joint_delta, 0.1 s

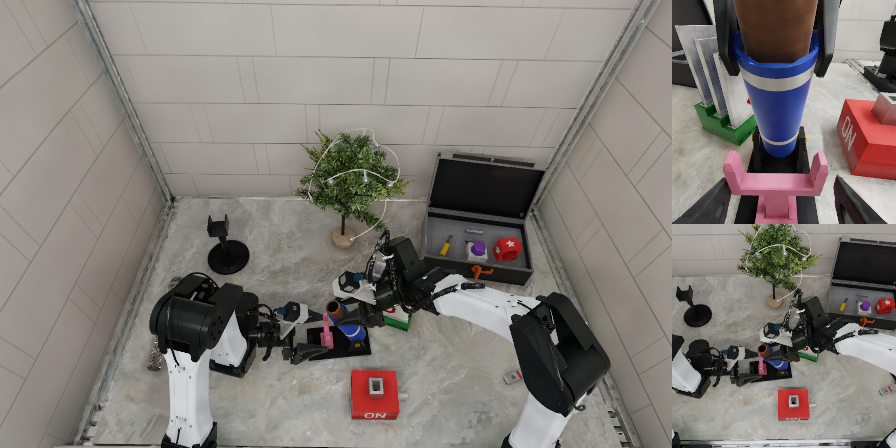R joints 34 102 64 -11 -52 -43, 273 41 150, -11 87 -48, -99 -13 0, 43. L joints -13 119 24 75 68 18, 266 77 67, 11 -99 -13, -99 -12 2, 75. Camera -129 54 922, 65 -1 -76, 0 -100 1

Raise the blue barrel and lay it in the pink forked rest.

R500500500500500500498 L500501502514500500501
